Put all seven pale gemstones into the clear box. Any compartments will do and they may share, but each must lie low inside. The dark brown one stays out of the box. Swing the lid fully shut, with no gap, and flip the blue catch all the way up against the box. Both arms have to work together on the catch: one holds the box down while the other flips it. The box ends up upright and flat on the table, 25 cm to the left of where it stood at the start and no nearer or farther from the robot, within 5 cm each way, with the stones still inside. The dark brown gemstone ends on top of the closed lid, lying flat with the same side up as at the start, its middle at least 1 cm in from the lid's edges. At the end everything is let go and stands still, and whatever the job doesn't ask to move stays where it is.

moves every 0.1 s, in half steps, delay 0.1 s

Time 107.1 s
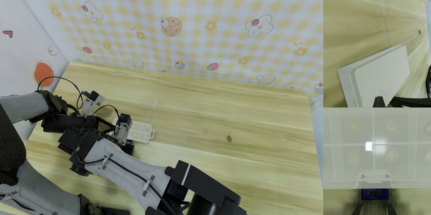C565 R459654282508595530597500475016 L450646298584553508553421468000

R505504508 L491538485489508513500
R502504506 L491538485489510513500
R502504504 L493538484489510513500
R503502508 L491538485489508513500
R505502512 L491538485489508513500
R505502516 L491538485489508513500
R505502518 L491538485489508513500
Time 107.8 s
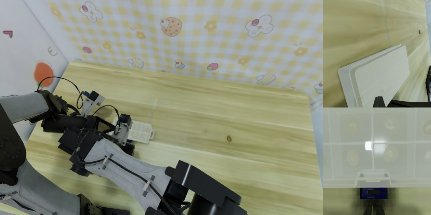C565 R460654281508595530597499476006 L450646298584553508553421468000

R505502518 L491538485489508513500
R505502518 L493538484489508513500
R505502518 L493538484489510513500
R505502518 L491538485489508513500
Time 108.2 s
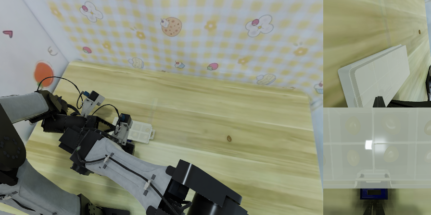C565 R460654281508595529597499477006 L450646298584553508553421468000

R505502518 L491538485489508513500
R505502518 L491538485489508513500
R505502518 L491538485489508513500
R505502518 L491538485489508513500
R505500522 L491538485489508513500
R508500526 L491538485489508513500
R508498528 L493538484489508513500
R504498530 L493538484489510513500
R502494530 L491538485489508513500
R498492530 L491538485489508513500
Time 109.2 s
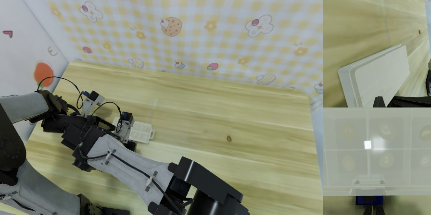C565 R461654283509596528597498476006 L450646298584553508553421468000

R494488530506498502500 L491538485489508513500
R492484533508500501500 L491538485489508513500
R490482535508500501500 L491538485489508513500
R488480537508500503500 L491538485489508513500
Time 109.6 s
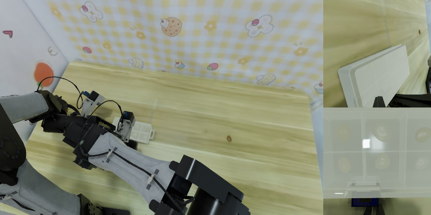C565 R462654283509596526597497477006 L450646298584553508553421468000

R488484535510500503500 L491538485489508513500
R488484535510500503500 L491538485489508513500
R490486535510500503500 L493538484489508513500
R488486535510500503500 L493538484489510513500
R490486533510500503500 L491538483489508513500
R490486533510500503500 L491538485489508513500
R490486533510500503500 L491538485489508513500
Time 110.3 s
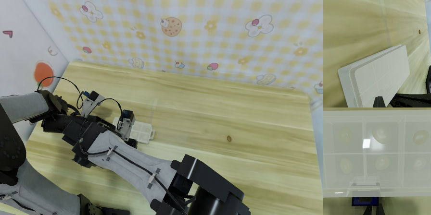C565 R462653283509596525597497477006 L450646298584553508553421468000

R490488531510500501500 L491538485489508513500
R492490529510500501500 L491538485489508513500
R491496523508500501500 L493538482489510513500
R489500511506500502500 L493538482489510513500
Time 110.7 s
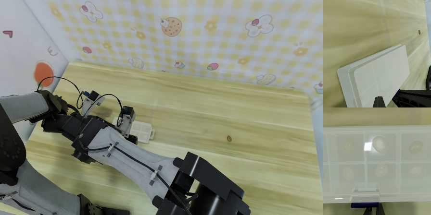C565 R462651286510596527597497476006 L450646298584553508553421468000

R492500505 L491538483489510513500
L491538483489508513500
L491538483489510513500
L493538482489510513500
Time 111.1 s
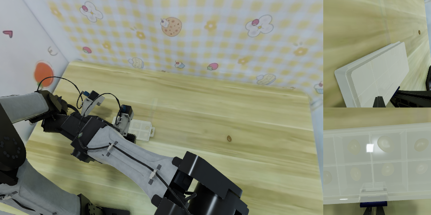C565 R461651287509595529597498477006 L450646299584553508553421468000

L493538482489510513500
L491538483489510513500
L491538483489508513500
L491538483489510513500
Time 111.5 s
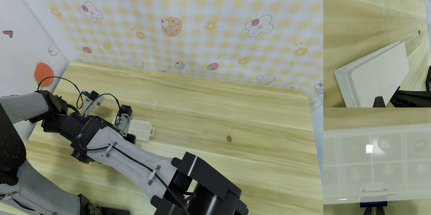C565 R461651287509595530597498477006 L450646299584553508553421468000

R499502484498500500523 L493538482489510513500
R496502468498500500523 L491538483489510513500
R495492460498500500512 L491538483489510513500
R497482452 L491538483489510513500
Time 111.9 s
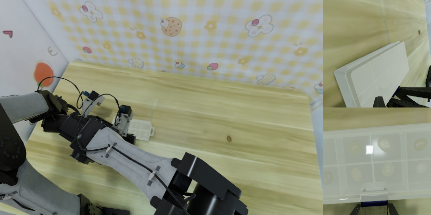C565 R461651287509595531597498477028 L450646299584553508553421468000

R503464458 L491538483489510513500
R512444471 L493538482489510513500
R539436485492500507500 L493524484489510513500
R556428494493496513500 L493510486489510513500
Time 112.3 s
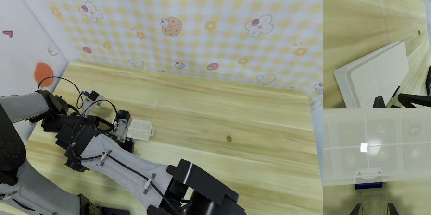C565 R462650283513595530597494477029 L450646299584553508553421468000

R574430493489492511500 L491500493491508515500
R582450497487490509500 L488486501495508514500
R586474490482486507500 L485470509499508512500
R589486484480484505500 L483458519503506510500
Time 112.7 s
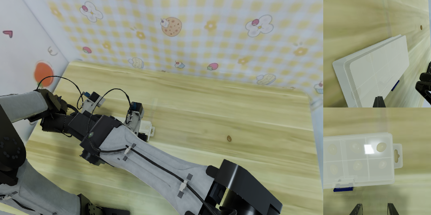C565 R473642285510595529597496477029 L449646296583556502554421471000

R561486480482486507500 L488460525509502507500
R559484482485484509500 L488468525517508509540
R565484482485484509500 L489476521521514511540
R583486480482484507500 L487478523525520512540
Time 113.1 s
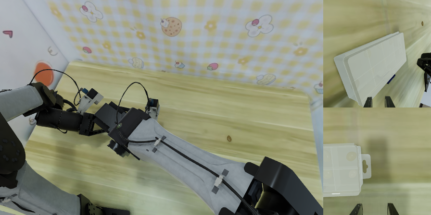C565 R485642286510596525598495481029 L447643297580560499557424469027

R559484484487486509500 L491480521523516509540
R557486482485484511500 L489480521525518510540
R563490480485482511500 L487480519527520510525
R579490481483482509500 L483478523529524512509
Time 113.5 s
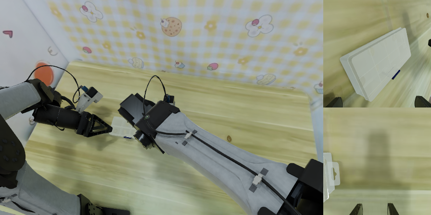C565 R497642288509597520599494485029 L445642297577564497557429459086

R555488480487484511500 L489480521525518510500
R551488481487484511500 L485482521525518510500
R559492478485482511500 L483482521525520512500
R575492481483482511500 L480480523529524514500
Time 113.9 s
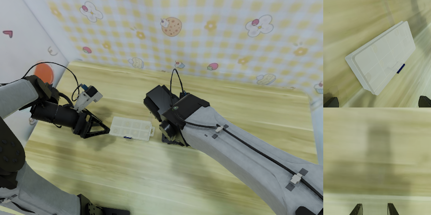C565 R509641289508598516599493488029 L443642298573568495556436447091

R553490480487484511500 L485480521525518510500
R551490477487482511500 L483480521525518510500
R558494474485482511500 L481480521525520510500
R575494475483482511500 L478480524529522512500
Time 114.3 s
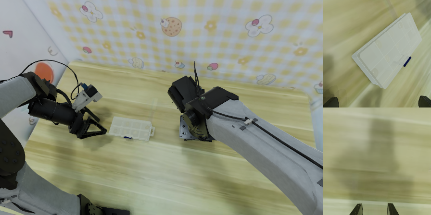C565 R520641291507599513599494492029 L440642299568573494554444437091

R552494474487484511500 L485480521523518511500
R548494473485480513500 L483480521525518510500
R554496472483478513500 L480480525527520512500
R569496475483478513500 L476478526529522514500
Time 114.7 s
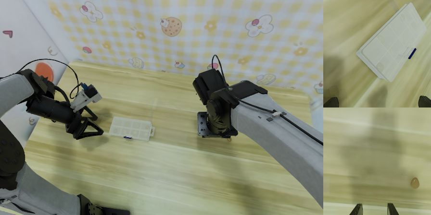C565 R533641292507599508600494495029 L438642300564577493549452427091

R544496475487480513500 L480478525525518510500
R532518474489482515500 L478478526527518510500
R528536476491484515500 L476480526529520512500
R532548474489486513500 L474480526529520512500
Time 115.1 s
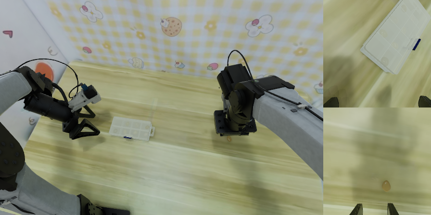C565 R544642292506600503600494501029 L435642300559580493543461419091

R520540477491488513500 L478478526525516510500
R502544472489490513500 L476478526527518512500
R490546473491492513500 L474478528529518514500
R488546473491494513500 L472478528529518514500
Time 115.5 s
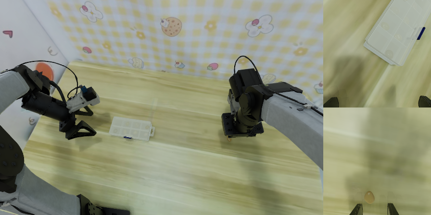C565 R550648293506600503600494503029 L432642301555584494536470412091

R488538471491494513500 L478478524525514510500
R486524471491496513500 L476478524525516510500
R484514471491496513500 L476478526527518510500
R482510473493498513500 L476478526527518512500
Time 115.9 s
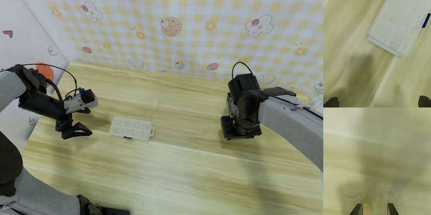C565 R550652292506600502600494505029 L429642302550587497530480407091

R482510473493498513500 L478478526527516510500
R484510473493498513500 L478476524525516510500
R482510475493498513500 L477478522525516510500
R485506481495498510500 L481480521521514509500
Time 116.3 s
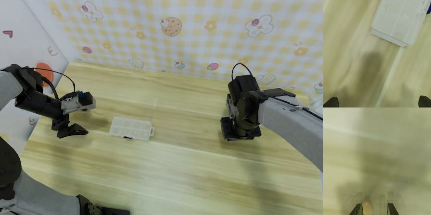C565 R550653291505600501600495505029 L426642304545589501522490403091

R489500489497498508500 L487480519516508505500
R494498494 L493480516512504503500
R496496498 L495480516510502501500
L495480516510500501500
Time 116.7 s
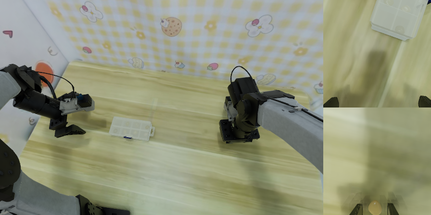C565 R548654289501600499600499506029 L425642304543590502517494402091

L495480516510498501500
L497482516510498501500
L497486514508498499500
L501492508
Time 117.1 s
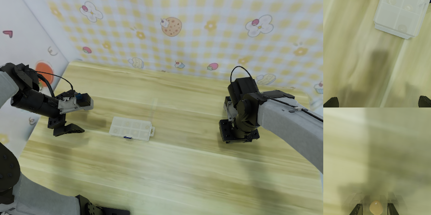C565 R548654289500600499600500506029 L424640305541591505516498401091

L502496504
L504498502
L504500502
hold
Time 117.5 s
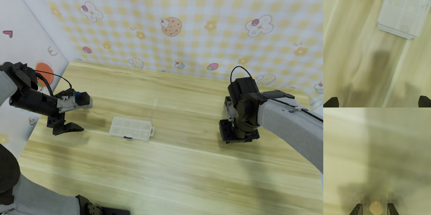C565 R548654289500600499600500506029 L424639306542591506517499401091

hold
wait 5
R500504500
R500510498
R502510496500500500471
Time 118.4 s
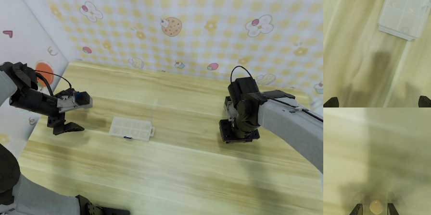C565 R548653289500600499600500506029 L424639306542590506517499401091

R502510494500500500471
R502508496500500500488
R502508496500500500488
R500508496500500500488
